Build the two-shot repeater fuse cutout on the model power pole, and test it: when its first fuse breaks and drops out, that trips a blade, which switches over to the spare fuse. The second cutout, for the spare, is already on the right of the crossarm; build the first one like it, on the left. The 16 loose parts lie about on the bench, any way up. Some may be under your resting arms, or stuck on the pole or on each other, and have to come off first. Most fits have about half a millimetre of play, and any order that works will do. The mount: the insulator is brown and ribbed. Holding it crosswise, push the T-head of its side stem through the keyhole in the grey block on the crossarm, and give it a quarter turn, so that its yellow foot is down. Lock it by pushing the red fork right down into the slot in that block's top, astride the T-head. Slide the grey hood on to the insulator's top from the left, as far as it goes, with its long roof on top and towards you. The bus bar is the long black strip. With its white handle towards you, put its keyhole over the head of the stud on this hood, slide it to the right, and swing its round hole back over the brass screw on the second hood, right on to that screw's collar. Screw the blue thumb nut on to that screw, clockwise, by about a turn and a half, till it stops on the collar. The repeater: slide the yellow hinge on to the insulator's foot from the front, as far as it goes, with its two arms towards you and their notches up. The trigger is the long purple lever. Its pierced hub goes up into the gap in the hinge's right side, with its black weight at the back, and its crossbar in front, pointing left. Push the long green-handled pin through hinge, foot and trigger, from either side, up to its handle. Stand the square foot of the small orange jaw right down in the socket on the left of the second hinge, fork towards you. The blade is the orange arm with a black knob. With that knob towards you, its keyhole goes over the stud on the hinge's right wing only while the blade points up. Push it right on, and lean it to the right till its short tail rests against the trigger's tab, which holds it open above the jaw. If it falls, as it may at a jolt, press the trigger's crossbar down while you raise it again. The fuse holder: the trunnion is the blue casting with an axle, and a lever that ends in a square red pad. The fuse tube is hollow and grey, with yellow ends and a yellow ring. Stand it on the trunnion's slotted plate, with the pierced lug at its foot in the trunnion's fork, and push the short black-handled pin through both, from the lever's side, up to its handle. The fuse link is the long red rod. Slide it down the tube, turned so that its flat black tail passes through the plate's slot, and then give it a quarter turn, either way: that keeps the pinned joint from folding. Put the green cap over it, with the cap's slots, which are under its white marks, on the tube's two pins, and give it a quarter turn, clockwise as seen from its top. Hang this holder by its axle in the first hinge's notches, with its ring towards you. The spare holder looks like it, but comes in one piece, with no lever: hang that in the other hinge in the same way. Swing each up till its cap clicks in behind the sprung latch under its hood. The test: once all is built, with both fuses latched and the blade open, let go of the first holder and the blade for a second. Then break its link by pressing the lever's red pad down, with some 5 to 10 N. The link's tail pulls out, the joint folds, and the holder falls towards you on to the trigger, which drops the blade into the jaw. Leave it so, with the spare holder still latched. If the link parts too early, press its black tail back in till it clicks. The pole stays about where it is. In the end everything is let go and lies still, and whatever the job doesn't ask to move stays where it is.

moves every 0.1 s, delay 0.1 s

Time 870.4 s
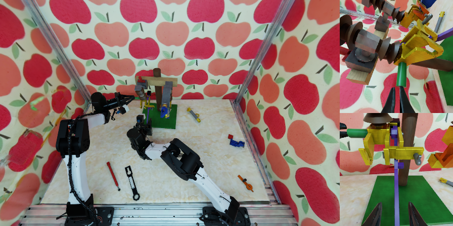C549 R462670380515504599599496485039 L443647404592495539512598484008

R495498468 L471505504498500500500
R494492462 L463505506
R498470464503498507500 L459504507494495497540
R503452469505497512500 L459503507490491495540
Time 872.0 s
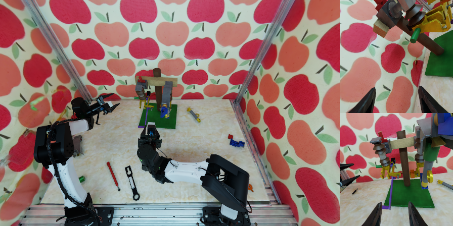C549 R474639344489500599598519511039 L415647400574500568539582458064

R538488490495492499500 L461503496488483491500
R527494495496494499500 L468501498491487493500
R529503500493496496500 L469502497491487493500
R531511502491496492500 L467503495491486492500
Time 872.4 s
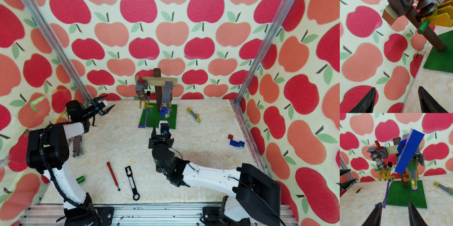C549 R484634341484501599597520515039 L409647398566502575548575455064

R541516503489497489500 L464506492489485491500
R544515504488498489500 L461506490490484491500
R542517503487498489500 L461505490490483491500
R541523504485497487500 L462506489490483490500
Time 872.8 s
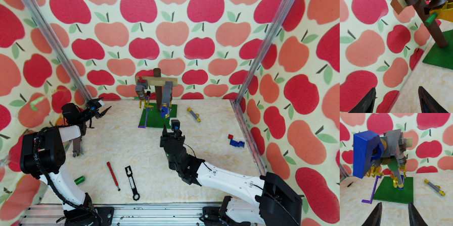C549 R499635344486512598598513513039 L402650394556506583560565454064

R541527502484496487500 L464507488490483490500
R541528500483496488500 L463507487490483490500
R540528497483495488500 L463508486490483490500
R540527496482493490500 L463509485491483490500
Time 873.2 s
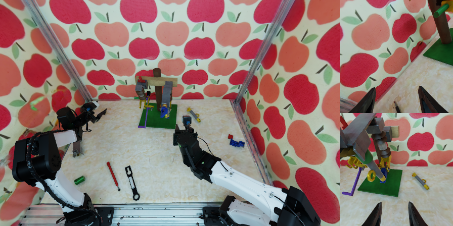C549 R513640346488527596599505511039 L395652389545512589572555457064

R540528495482492490500 L464510483491483490500
R539527494482490492500 L465511483491483490500
R536525490483488494500 L466511482492483490500
R535523487483485496500 L466511481492482490500
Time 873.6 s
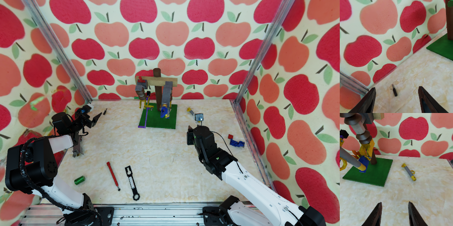C549 R529646348489542590599499513039 L388655383532517593582545463064

R533520485484484498500 L467512480492482490500
R516515486488485499500 L464514475492480489500
R499510488492487500500 L463516471491478488500
R488503490497489501500 L468513478493482490500
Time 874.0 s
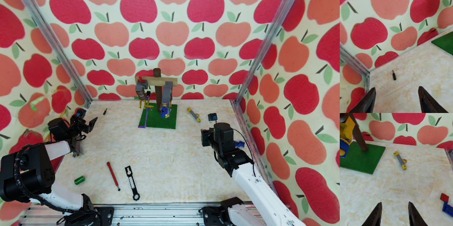C549 R540651345484554583598499520039 L382660375519524595591533474064

R491498494499493501500 L469514477494482490500
R494496496501495501500 L469516474494481490500
R496495497501497501500 L472515476494483491500
R497494498502497501500 L472514474494482491500
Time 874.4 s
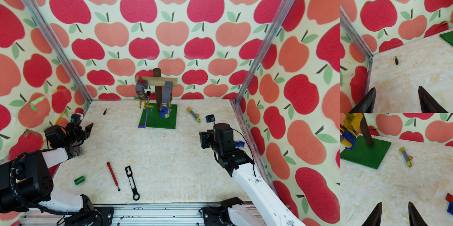C549 R539652344480555581597500524039 L376666367506531595596523486064

R498494498 L472514472495480490500
R498494498 L475515473495482491500
R497494498 L474518471495481491500
R497494498 L474518469495480491500
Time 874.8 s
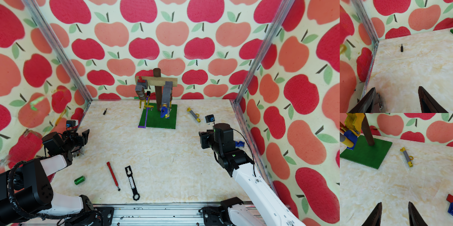C549 R538652344479555581597500525039 L372670358495537593599515499064

R498494498 L476517471495482492500
R498494499 L477517469495481491500
R498494499 L478518468496480491500
R498494498 L480518468496481492500
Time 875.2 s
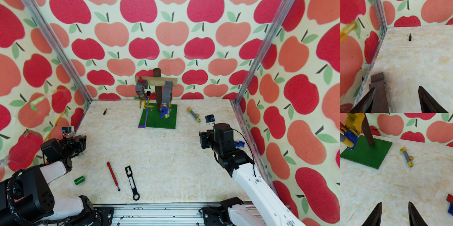C549 R538652344479555581597500525039 L368676348484544588599507515064

R498494498 L481519469496481492500
R498494498 L481516473497482494500
R498495498 L482515474497483494500
R498495498 L484513477498485495500
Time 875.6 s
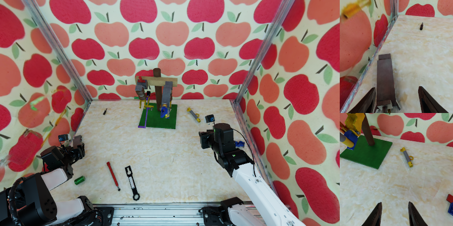C549 R538652344479555581597500525039 L367682339474550583596502529064

R498495499 L485506485499489497500
R498494499 L486505496500492498500
R498495498 L486504504501495499500
R498495498 L486505507501496499500
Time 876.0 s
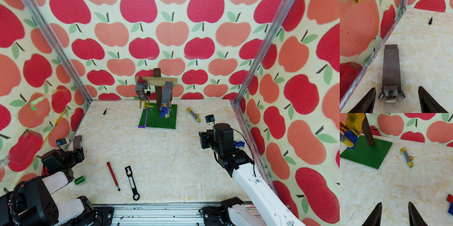C549 R538652344479555581597500525039 L365684336470552580594500535064

R498495498 L485502510502496500500
R498494499 L484496512504496502500
R498495499 L483493515505497503500
R498495499 L483493516505497503500
